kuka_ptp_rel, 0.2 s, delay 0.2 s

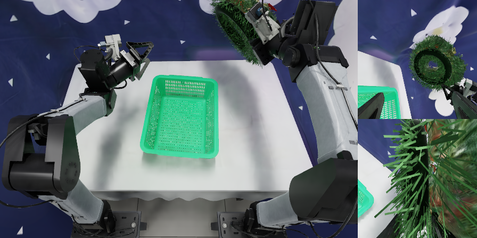R joints -6 93 91 -27 -17 -45, 488 -230 336, 86 20 -47, 45 -73 51, 41. L joints -1 102 60 42 45 -69, 488 104 273, 70 -71 0, -26 -25 93, 92. Camera -7 2 727, 49 0 -87, 1 -100 0

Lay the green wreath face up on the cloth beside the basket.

R: PTP_REL {A1 -3.51, A2 -0.62, A3 -5.38, A4 5.20, A5 -2.10, A6 -6.60}
R: GRIP(12.0)
L: GRIP(92.2)
